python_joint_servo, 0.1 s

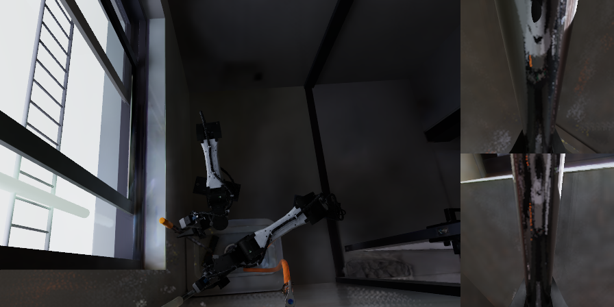R joints 19 48 24 -1 73 30, 244 -317 861, 56 -82 -13, -83 -55 -10, 16. L joints -48 113 94 -8 -7 -2, 409 -194 867, 68 -57 -47, -66 -75 -3, 16. Camera 333 -103 2117, -33 -6 -94, -19 98 0
right.servo_j([0.330, 0.837, 0.415, -0.013, 1.268, 0.516])
right.gripper.move(0.016)
left.servo_j([-0.839, 1.979, 1.639, -0.147, -0.124, -0.028])
left.gripper.move(0.016)

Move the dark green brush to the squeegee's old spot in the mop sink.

right.servo_j([0.325, 0.867, 0.392, 0.044, 1.248, 0.500])
right.gripper.move(0.000)
left.servo_j([-0.833, 1.982, 1.620, -0.105, -0.099, -0.024])
left.gripper.move(0.000)
